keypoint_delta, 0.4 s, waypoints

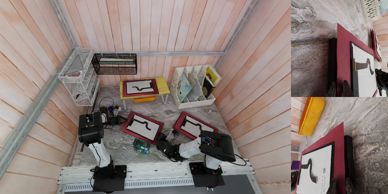R 121 854 334, -24 46 85, 59 77 -25, 14. L -140 851 445, 82 48 32, 55 -80 -23, 11. Camera 896, 1 78 63, 100 -2 0

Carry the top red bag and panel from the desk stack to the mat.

R501519499497494501502502499 L501521501497505500501497499
